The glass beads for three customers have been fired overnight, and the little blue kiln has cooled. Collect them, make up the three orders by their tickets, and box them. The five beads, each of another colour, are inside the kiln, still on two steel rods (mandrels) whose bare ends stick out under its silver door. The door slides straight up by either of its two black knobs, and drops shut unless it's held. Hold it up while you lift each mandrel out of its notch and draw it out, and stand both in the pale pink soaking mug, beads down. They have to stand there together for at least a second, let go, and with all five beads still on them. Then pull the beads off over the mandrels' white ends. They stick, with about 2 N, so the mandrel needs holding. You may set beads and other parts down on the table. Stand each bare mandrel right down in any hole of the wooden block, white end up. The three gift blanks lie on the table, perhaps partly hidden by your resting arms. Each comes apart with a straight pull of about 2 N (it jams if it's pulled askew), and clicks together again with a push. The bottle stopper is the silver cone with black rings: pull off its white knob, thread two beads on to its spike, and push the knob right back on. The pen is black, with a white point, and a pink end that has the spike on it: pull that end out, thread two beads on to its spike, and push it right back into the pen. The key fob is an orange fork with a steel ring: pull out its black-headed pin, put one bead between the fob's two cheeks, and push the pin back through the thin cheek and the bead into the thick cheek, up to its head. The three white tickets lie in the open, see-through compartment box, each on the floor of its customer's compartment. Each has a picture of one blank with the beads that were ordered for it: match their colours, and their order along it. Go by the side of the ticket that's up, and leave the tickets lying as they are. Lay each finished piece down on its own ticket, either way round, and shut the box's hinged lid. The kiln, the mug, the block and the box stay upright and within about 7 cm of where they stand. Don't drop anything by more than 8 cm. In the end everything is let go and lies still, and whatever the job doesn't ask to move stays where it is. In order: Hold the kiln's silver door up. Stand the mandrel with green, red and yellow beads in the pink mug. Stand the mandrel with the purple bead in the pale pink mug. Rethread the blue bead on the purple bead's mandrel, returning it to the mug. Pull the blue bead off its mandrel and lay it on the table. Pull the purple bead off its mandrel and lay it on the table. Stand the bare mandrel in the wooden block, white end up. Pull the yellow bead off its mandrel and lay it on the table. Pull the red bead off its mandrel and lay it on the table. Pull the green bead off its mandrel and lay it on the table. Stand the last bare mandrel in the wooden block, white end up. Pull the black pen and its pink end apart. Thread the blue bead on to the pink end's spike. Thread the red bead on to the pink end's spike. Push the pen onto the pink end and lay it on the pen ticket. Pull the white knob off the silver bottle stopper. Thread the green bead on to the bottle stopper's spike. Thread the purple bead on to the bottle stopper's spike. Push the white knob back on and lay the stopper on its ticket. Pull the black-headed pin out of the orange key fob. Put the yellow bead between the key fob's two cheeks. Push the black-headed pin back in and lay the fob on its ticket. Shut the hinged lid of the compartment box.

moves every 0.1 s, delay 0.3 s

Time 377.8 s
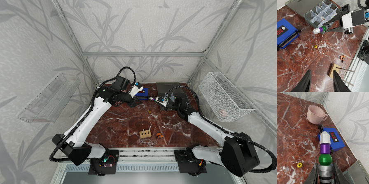C550 R545653351436541565554463576024 L507627332565572526557477421036

R546502519487546527490 L501501501
R547502517487546528490 L501501501
R548502516488546529490
R551503514488546529490
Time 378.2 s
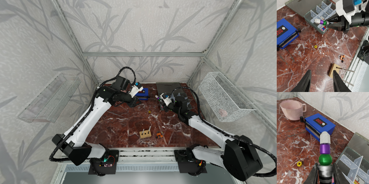C550 R554658354454545577582488556023 L507627332565572526557477421036

R553507511487546528490
R552511509486546527490
R551511508486546527490
R551509509486547525490
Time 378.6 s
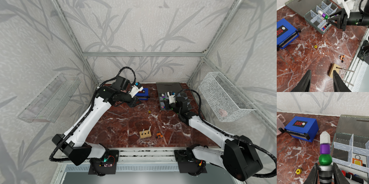C550 R565661357474549583596518519024 L507627332565572526557477421036

R551507510487547524490
R552507508486548521490
R553510505486548519490
R553513501484549515490
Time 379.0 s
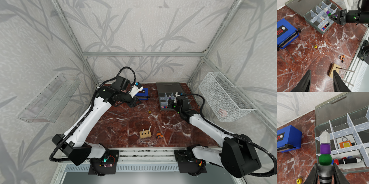C550 R579667359497563578585543469023 L507627332565572526557477421036

R553514498484549513490
R554515496483549508490
R555515493482550503490
R555515491481549498490
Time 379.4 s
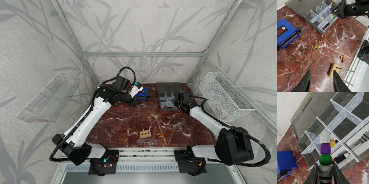C550 R591670361512575565558547434024 L507627332565572526557477421036

R555515487480548494490
R548511484482540492490
R541507481485532491490
R529502480489521491490
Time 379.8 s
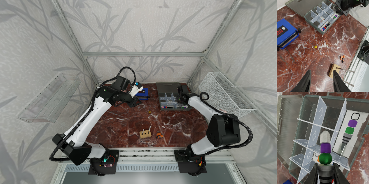C550 R603675363530587540519535408024 L507627332565572526557477421036

R521499483493512491490
R517498487495507491490
R515498491497505491490
R515497493497504491490
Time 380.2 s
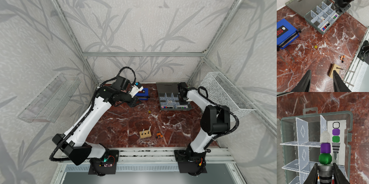C550 R610677361537590522497525403024 L507627332565572526557477421036

R515497494497503491490
R513497495498502492490
R511498497499502493490
R508498499499501495490
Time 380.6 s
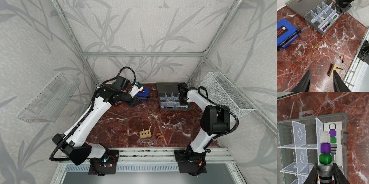C550 R611677360540589519494524403024 L507627332565572526557478421036

R505499499
R502500499
hold
hold
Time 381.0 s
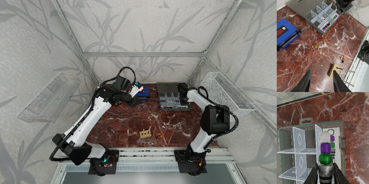C550 R613677359545588518494523403024 L507627332565572526557478421036

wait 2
R499504501
R499508501500498501490
R499511501
R499515500499498502490
R499519499498498503490
R499521498498498504490
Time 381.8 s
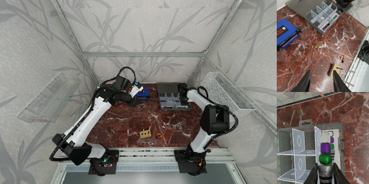C550 R614677359546587518494523403024 L507627332565572526557478421036

R498522498498498505490
R497522498498498505490
R496522499498498505490
R495522498497498505490
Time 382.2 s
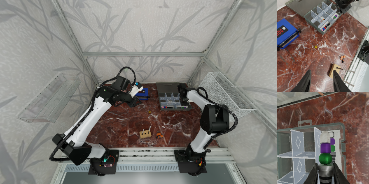C550 R615680359545588518494523403024 L507627332565572526557478421036

R495522498497497506490
R495522498497497506490
R496521497498497506490
R496520497498498506490
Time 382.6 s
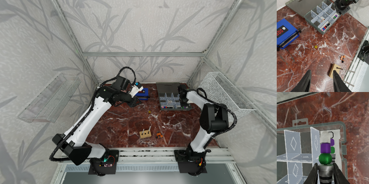C550 R615684359543589517493522403023 L507627332565572526557478421036

R495518497498498505490
R495518498498498505490
R494519497497497505490
R495518496497497505490
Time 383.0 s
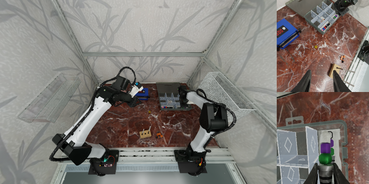C550 R616687359541590516493521403024 L507627332565572526557478421036

R495516496498498505490
R495513496498498504490
R494511497498498504490
R494510497498498503490
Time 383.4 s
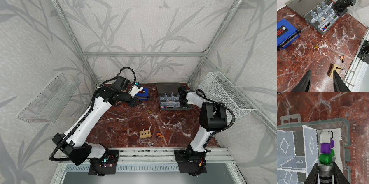C550 R616690359540590516493520402024 L507627332565572526557478421036

R494510496498498503490
R494509497498498503490
R495508497498498503490
R496505498499498502490
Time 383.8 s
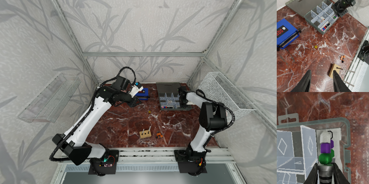C550 R615691359539591515493520402023 L507627332565572526557478421036

R498503498
hold
hold
R500498500
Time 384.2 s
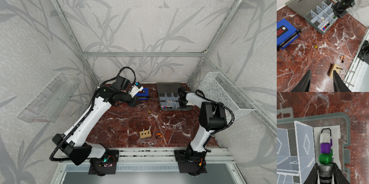C550 R614693359537592515494518402023 L507627332565572526557478421036

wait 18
R500499501500500500508
hold
R500500501500500500514
R500500502500500500508
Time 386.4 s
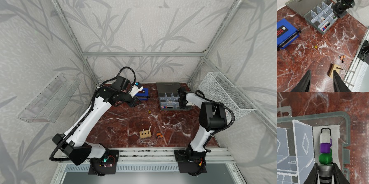C550 R614692359537592515494519402024 L507627332565572526557478421036

hold
hold
hold
hold
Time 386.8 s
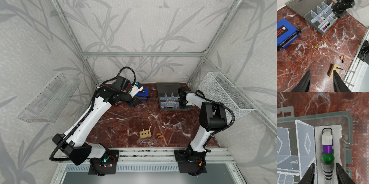C550 R614692359537592516494520402032 L507627332565572526557478421036

hold
R499487500501500498500
R498474501502500496500
R499463500503501494500
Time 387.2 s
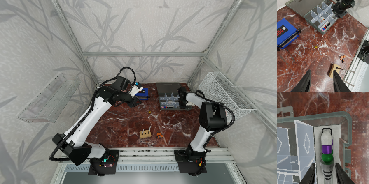C550 R614692359537592516494519402032 L507627332565572526557478421036

R499454500504501492500
R500456499503501492500
R502461496502502493500
R503470494500502494500
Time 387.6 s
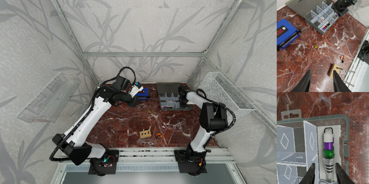C550 R613684360539591518496521402032 L507627332565572526557478421036

R503475493500502495500
R498480488500495497500
R493484482500489498500
R484491469500476498500
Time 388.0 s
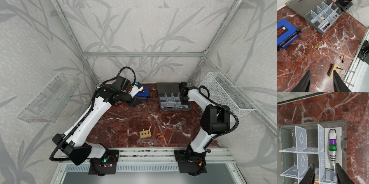C550 R613675360542589519496522403032 L507627332565572526557478421036

R475501460499466499500
R466508456499458499514
R461509460501454499514
R455510462502452499513
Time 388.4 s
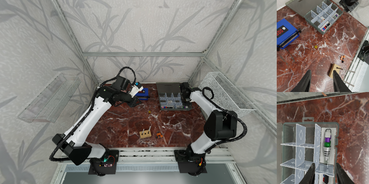C550 R610671349540589524513521403032 L507627332565572526557478421036

R452512461502452498506
R449514460501452497500
R447516458500453496500
R444518457499454495500
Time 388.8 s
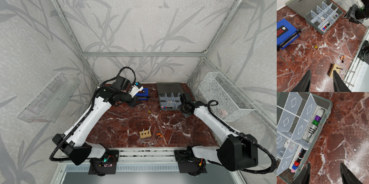C550 R597673333526588539555520419050 L507627332565572526557478421036

R443520455499455494500
R442523455497457493500
R443525455496459491500
R443526460496461489500
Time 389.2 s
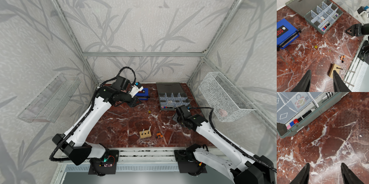C550 R578676318506588548588518457050 L507627332565572526557478421036

R442528465496462488500
R452529475498469490500
R458526485499476493500
R471520496501486499500
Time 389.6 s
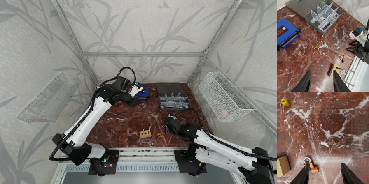C550 R558683302492591542600508503050 L507627332565572526557478421036

R481518501502493502500
R488513503502497503500
R494511501502498502500
R497508500
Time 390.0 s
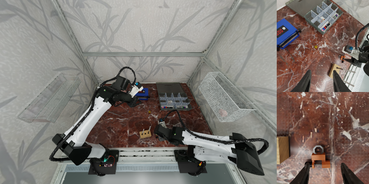C550 R549691298492592537597500522050 L507627332565572526557477421036

R499507499
R500507499
R500508499
R501506499
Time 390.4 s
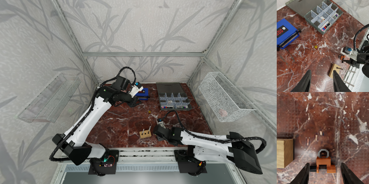C550 R547691299489592538597502523050 L507627332565572526557477421036

R500504500
hold
hold
hold
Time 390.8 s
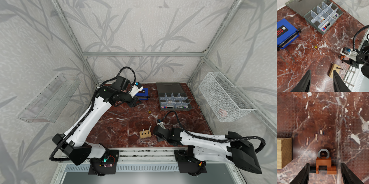C550 R547693298489592538597501524050 L507627332565572526557477421036

hold
hold
R500502502499501499500
R498503505499502499500
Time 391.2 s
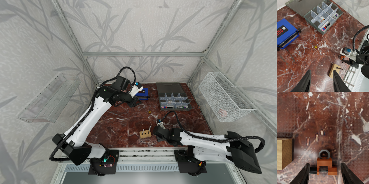C550 R547693298489591539597501524050 L507627332565572526557477421036

R497504506
R495502507500502501500
R494501506501502503500
R495502505501502503500
R496503504
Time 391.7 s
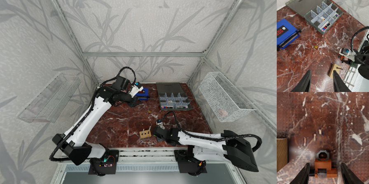C550 R547696299492592538597499524050 L507627332565572526557477421036

R499506502
R500506501
R500506501
R499504501
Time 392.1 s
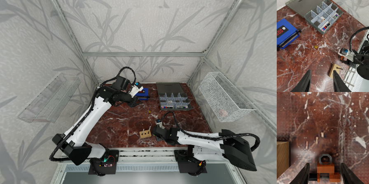C550 R546697299491592538597500524050 L507627332565572526557477421036

R499502502
R499500501500502501495
R500500501500502501495
R501500500500502501493
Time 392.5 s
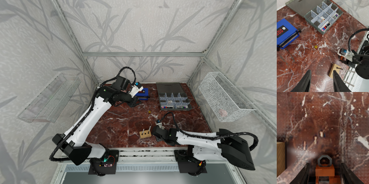C550 R547699299491592538597500524050 L507627332565572526557477421036

hold
R501500500500502501495
R500499499
R500499500500502501460
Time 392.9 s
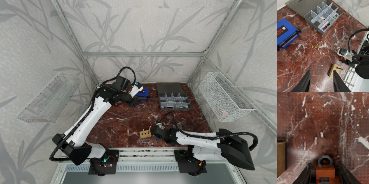C550 R547699299491592538597500523042 L507627332565572526557477421036

R500499500500501501460
R500499500500501500473
R500499500500500500472
R500499500500500500472
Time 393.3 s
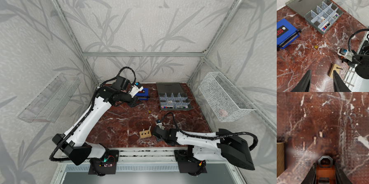C550 R547699299491592539598500522028 L507627332565572526557477421036

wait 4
R500485499
R500471499
R498464501
R497465503500501501490
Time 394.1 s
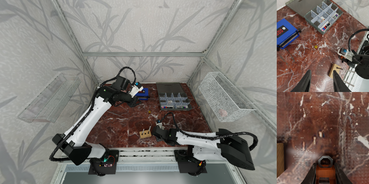C550 R548698299492592538598500522028 L507627332565572526557477421036

R503472514494507499490
R508476526489513498490
R508475547482522499490
R506477556476526500490
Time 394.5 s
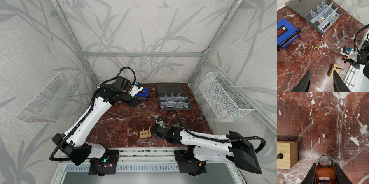C550 R546688300490592539598502521028 L507627332565572526557477421036

R497484560473529499490
R490489558472531499490
R476500550475534497490
R468507542478538494490
